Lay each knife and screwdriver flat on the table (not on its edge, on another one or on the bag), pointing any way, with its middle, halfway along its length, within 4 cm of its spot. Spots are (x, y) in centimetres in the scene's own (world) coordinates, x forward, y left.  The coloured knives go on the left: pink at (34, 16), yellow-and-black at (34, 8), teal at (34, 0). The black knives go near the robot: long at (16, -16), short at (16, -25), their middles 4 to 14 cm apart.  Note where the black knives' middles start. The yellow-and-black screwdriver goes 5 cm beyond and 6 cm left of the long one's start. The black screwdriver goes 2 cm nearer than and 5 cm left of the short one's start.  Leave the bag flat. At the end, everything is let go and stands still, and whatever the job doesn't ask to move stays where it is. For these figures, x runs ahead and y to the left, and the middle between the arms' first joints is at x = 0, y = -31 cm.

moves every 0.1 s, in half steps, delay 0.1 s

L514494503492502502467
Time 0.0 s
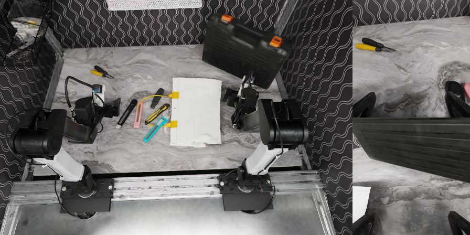C562 R567706391506543590598516486095 L422705379518539590598497481094

L528488503486504503467
L564482511468506508482
L595478517451510514500
L619498514429510520500
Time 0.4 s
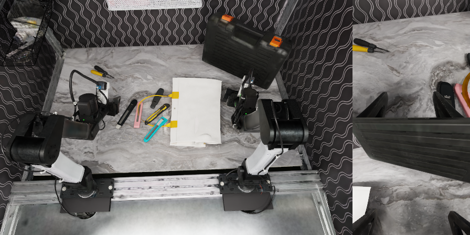C562 R567706391506543590598516486095 L426704380521544587598497479062

L624530500408508527500
L619562484396506535500
L612586470388504540500
L584586456398502541500
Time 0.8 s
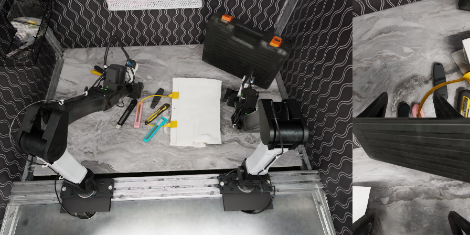C562 R567706391506543590598516486095 L456696391526571566594497466062

L565568449410502539500
L529550445430500534500
L509536450447498527500
L488528451463496522500
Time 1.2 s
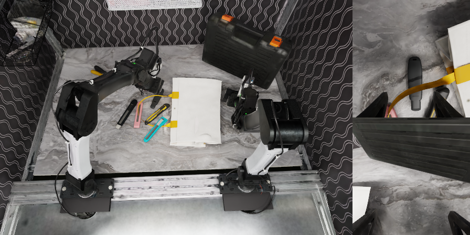C562 R567706391506543590598516486095 L472703391517592535593497463062

L482520461475496517500
L483514471483496511500
L487510483490498509500
L493508490492498508500
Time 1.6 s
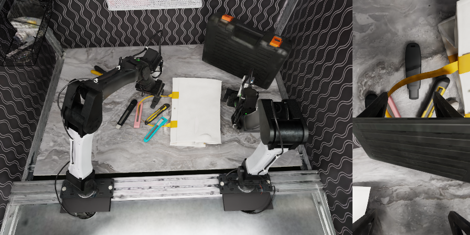C562 R567706391506543590598516486095 L471705386512596525593498464062

L494506494494498506500
L496506494496498504500
L496506494
L498504496
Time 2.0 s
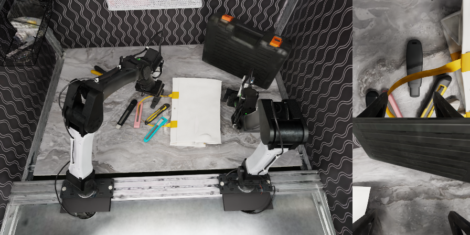C562 R567706391506543590598516486095 L470705385510597522594499465062

L498504498
hold
hold
L510516508
L519530515
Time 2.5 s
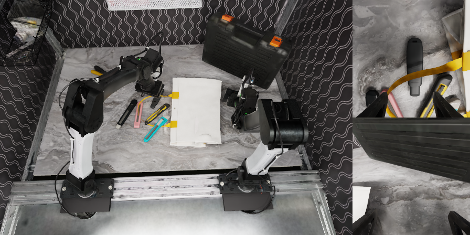C562 R567706391506543590598516486095 L470705385509597522594499465062

L523548523500498500500
L525556529
L519548529506498498500
L515538529508498496500
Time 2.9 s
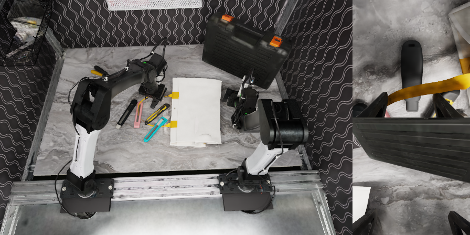C562 R567706391506543590598516486095 L472715386507598518594500465062

L513520527508500494500
L511512523508500494500
L507508514506500496500
L503504510
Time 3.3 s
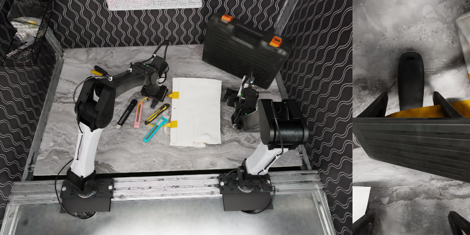C562 R567706391506543590598516486095 L474719389508598520594500466062

L502502508
L500502506
L500504504
L500504504
L500504502
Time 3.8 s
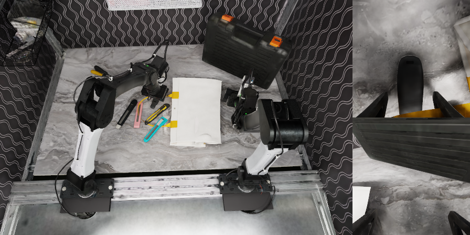C562 R567706391506543590598516486095 L474719390508597522594500466062

L498504500
L496504498
L496504498
hold
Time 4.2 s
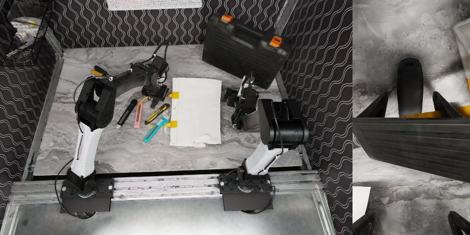C562 R567706391506543590598516486095 L474719390509597522594500466062

hold
hold
L500500500500500500460
L500500500500500500460
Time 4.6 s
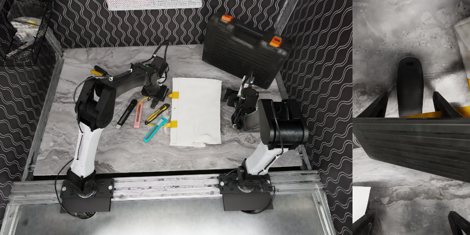C562 R567706391506543590598516486095 L474720390509597522594500466053

L500500500500500500476
L500500500500500500489
L500500500500500500489
L500500500500500500489
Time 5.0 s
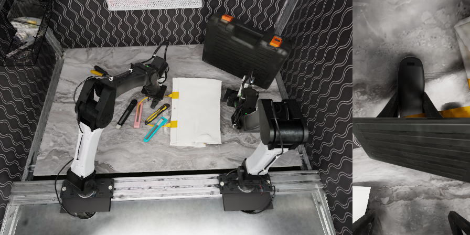C562 R567706391506543590598516486095 L474720390509597522594500466031

L500488496
L498476494
L497454488
L493432484
L493422484
L497412488
L502420498506500496490
L506432504508500494490
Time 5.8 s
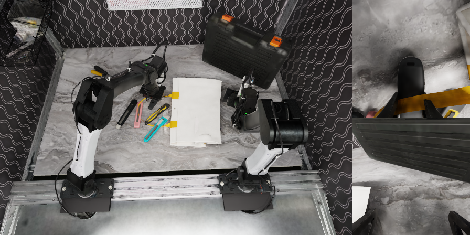C562 R567706391506543590598516486095 L472716386506598518594500466031

L506442506508500494490
L506446506508500494490
L508446506508500494490
L508446506508500494490
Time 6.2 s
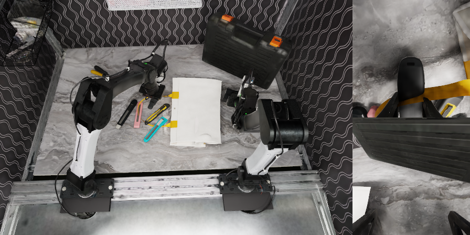C562 R567706391506543590598516486095 L472715386506598518594501466031

L508450508508500494490
L508464508506500496490
L506486502
L502506498
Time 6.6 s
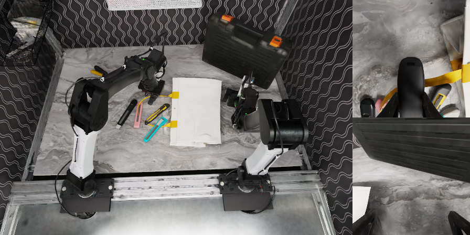C562 R567706391506543590598516486095 L473707388509597523594500466031

L498512494
L498512496
L498512498
L498510498
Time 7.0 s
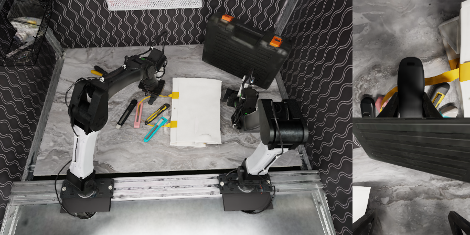C562 R567706391506543590598516486095 L473707387509597522594500466031

L498512498
L498510498
L498510498
L498510498
L498510498
L498510498
L498510498
L500508500
L500506502
L502506502
L502504502
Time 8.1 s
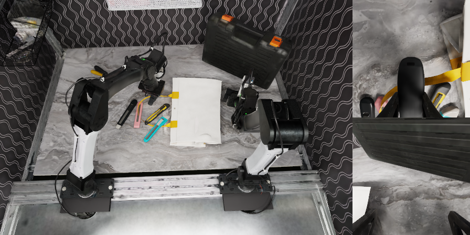C562 R567706391506543590598516486095 L473708387508597521594500466031

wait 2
L502496502
L502496502
L501490488
L501484472
L502478428
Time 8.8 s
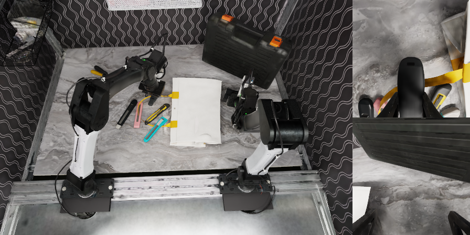C562 R567706391506543590598516486095 L473709386508598521594500466031

L501464392504502498490
L507450364508502494490
L511446358512500491490
L511458356512498491490
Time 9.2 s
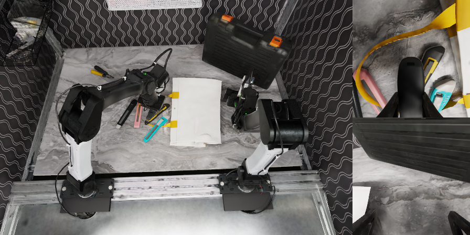C562 R567706391506543590598516486095 L473711370505599517593501463031

L507470354510496493490
L505478362508494494490
L503480368506492494490
L499486394506490494490
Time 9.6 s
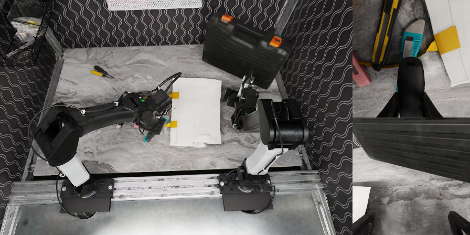C562 R567706391506543590598516486095 L475707340507598519591501459031

L496496416506490494490
L492524454506488496490
L491548480504490496490
L494556498504492496490
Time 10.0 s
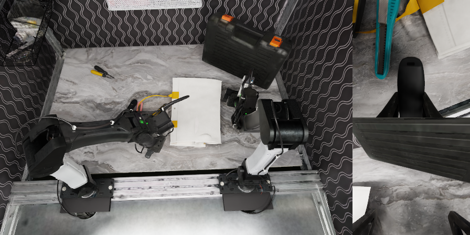C562 R567706391506543590598516486095 L475710325508598520592501460031

L500558506504494496490
L503542510506496496490
L503528510506496496490
L503510510506498496490
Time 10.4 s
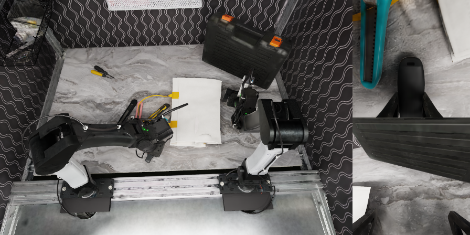C562 R567706391506543590598516486095 L474719325507598520593501462031

L502504506
L496502504
L492502500
L490502499
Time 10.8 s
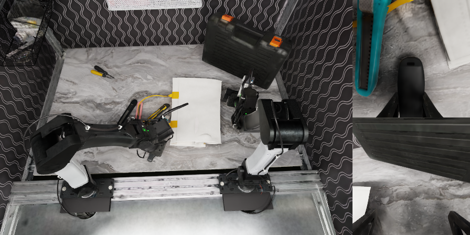C562 R567706391506543590598516486095 L476719326510597522593499463031

L488502499
L490502499500500502516
L494500500500500502516
L496498500500500500512
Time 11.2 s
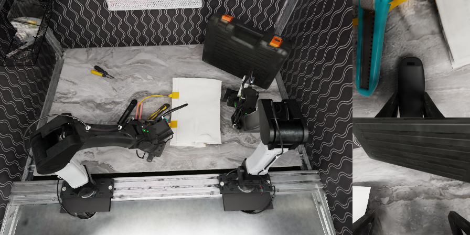C562 R567706391506543590598516486095 L475720326509597522593500463039

hold
hold
hold
hold
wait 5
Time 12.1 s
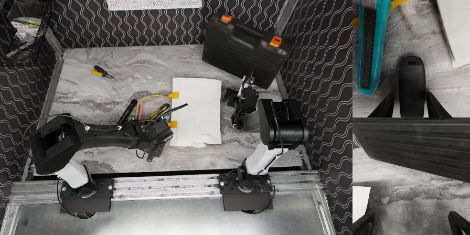C562 R567706391506543590598516486095 L475720326509597523593500463045

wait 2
L500482500
L500462500
L502436504
L506416508
L502424538500512500500
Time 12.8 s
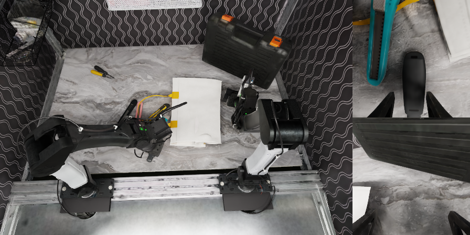C562 R567706391506543590598516486095 L474714325509597523593500463045

L491442564498522502500
L482472587496532504500
L485490593496540504500
L496502572496540504500
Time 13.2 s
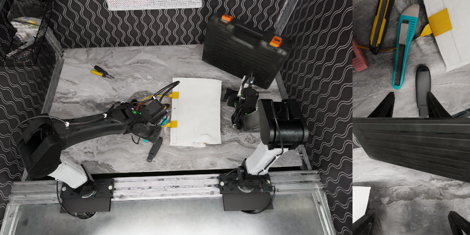C562 R567706391506543590598516486095 L472705337511596524591500458045

L507506550496536502500
L515502525496528500500
L519500513496518496500
L516500509496512496500
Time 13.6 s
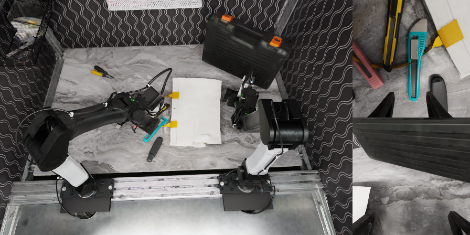C562 R567706391506543590598516486095 L470705344511597522585502447045

L514500507496506496500
L514500507
L514500507
L512502507
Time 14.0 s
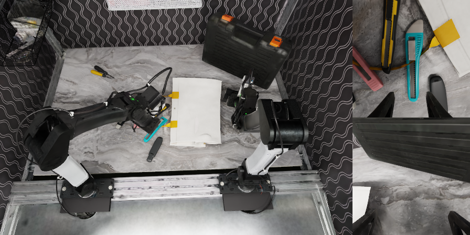C562 R567706391506543590598516486095 L471705344513597520582501443045

L506502504
L504500502
L502498502
hold
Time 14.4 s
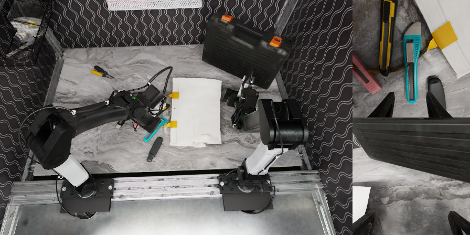C562 R567706391506543590598516486095 L472705345514597519582499443045

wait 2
L502516502
L502532502
L504554506502498500500
L504572506
L502572506
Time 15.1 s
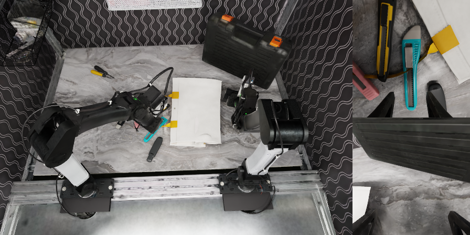C562 R567706391506543590598516486095 L473709346515597519582499443045

L503562510
L503542510
L502530508
L498520502
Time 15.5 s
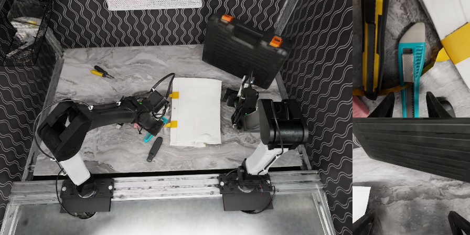C562 R567706391506543590598516486095 L474717348514597519582499443045

L494516498
L492514494
L488514491
L490512492
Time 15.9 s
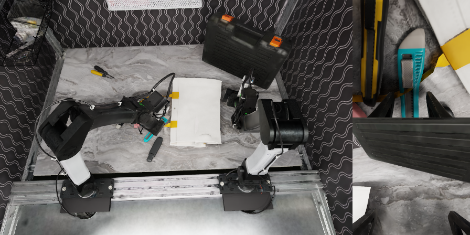C562 R567706391506543590598516486095 L475718348515597520582499443045

L494508496
hold
hold
hold
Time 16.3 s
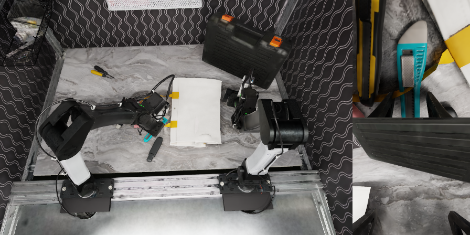C562 R567706391506543590598516486095 L474720347515597520582499443045

L498500498500500502466
L498500500500500502466
L498500500500500502482
L498500500500500502486
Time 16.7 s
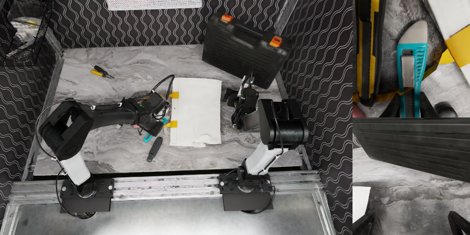C562 R567706391506543590598516486095 L474720347515597520582499443026

L498500500500500502486
L500500500500500502486
L498488496
L496476494
L493454490
L491432488
L493424490
L502422498506500494490
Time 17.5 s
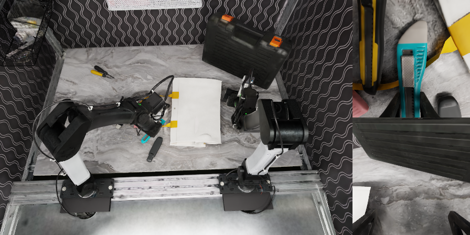C562 R567706391506543590598516486095 L471718345511598517582500443026

L506440502506500494490
L504460502504500494490
L506470502504498496490
L508470506506500494490
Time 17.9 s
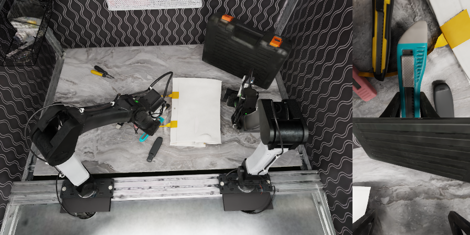C562 R567706391506543590598516486095 L470712344511598517582500443026

L512470507506500492490
L512470509506500492490
L512472509506500492490
L510478507504500494490
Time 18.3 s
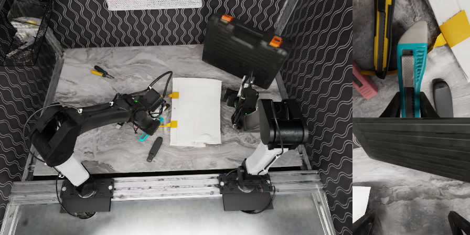C562 R567706391506543590598516486095 L471711345512598518582500443026

L506490502
hold
hold
hold
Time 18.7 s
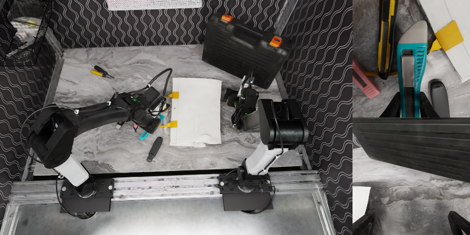C562 R567706391506543590598516486095 L471708345514597520582500443026

L486494503500496500490
L470488508500492500490
L425484520500480500490
L382484530500470500490
L346496534498464502490
L332510530494464504490
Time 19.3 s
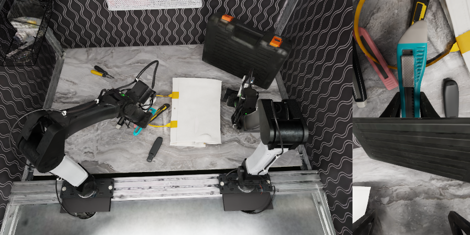C562 R567706391506543590598516486095 L460704351513596524589499455026

L332516528492466504490
L336518526492468502490
L344516526494470500490
L351514524494472500490
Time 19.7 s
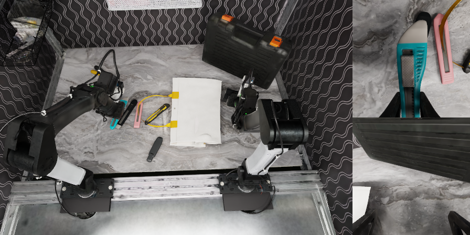C562 R567706391506543590598516486095 L435704358506597526597500478026

L379518520496480500490
L403520519496486498490
L445544517496496498490
L471564517
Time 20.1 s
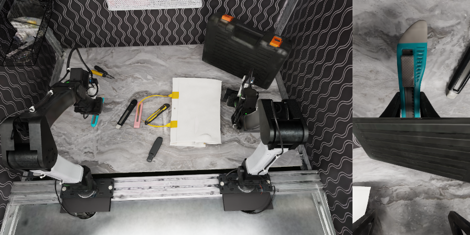C562 R567706391506543590598516486095 L410705361499597525600501498026

L491578514
L498586504
L500572500
L500554504
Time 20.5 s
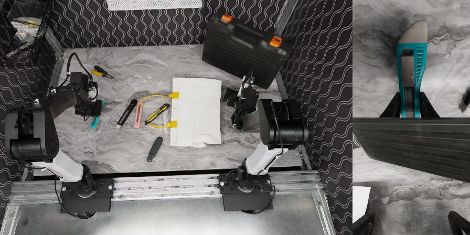C562 R567706391506543590598516486095 L408714362500597523600501498026

L500534506
L500526502
L500524496
L501526490
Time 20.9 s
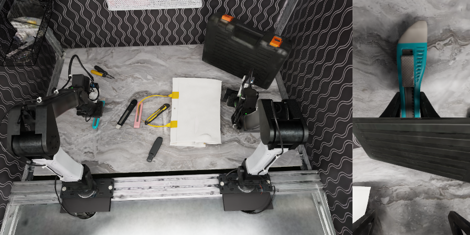C562 R567706391506543590598516486095 L408716364500597526600501498026

L501526488494502496490
L501526488494502496490
L501522490494502498516
L500512494498502498516
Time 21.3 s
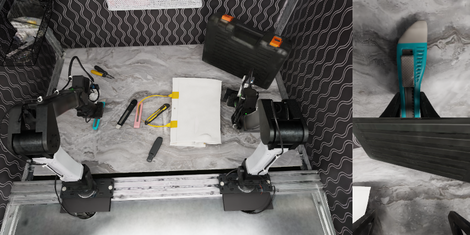C562 R567706391506543590598516486095 L408718363501597525600500497027

L500504500500500500513
hold
hold
hold
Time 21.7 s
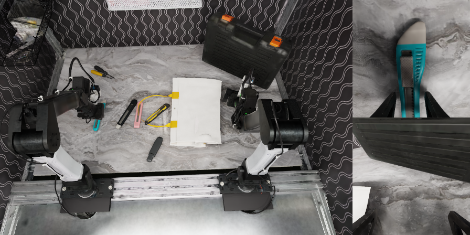C562 R567706391506543590598516486095 L408719363501597524600499497041

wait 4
L500480498
L500460498
L504432498
L506404506
L536402504510500501506
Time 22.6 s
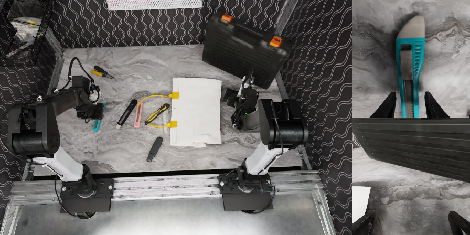C562 R567706391506543590598516486095 L408718362502598521600499497041

L562418495510500501506
L609450480508500500500
L633470477510496501500
L645484477514490501500
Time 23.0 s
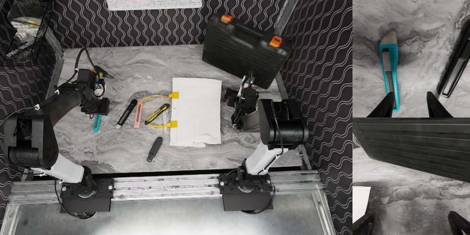C562 R567706391506543590598516486095 L421706362503596526600499492046

L643494477516486501500
L623494486520482499500
L604494497520480499500
L568498505516478501500
